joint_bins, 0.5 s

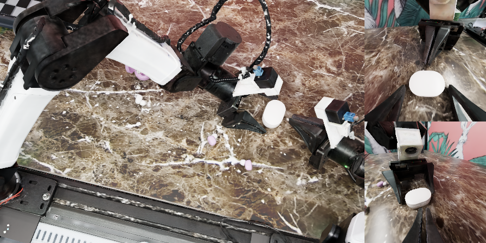R joints -20 104 13 38 -73 -51, 258 -223 27, 48 84 -25, 87 -50 -1, 5. L joints -46 133 73 22 45 29, 274 -161 12, -14 -89 -43, -99 16 1, 82. Camera -94 -70 700, 40 10 -91, 23 -97 0

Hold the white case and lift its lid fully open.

128 128 128 128 128 128 15 128 128 129 126 129 129 188
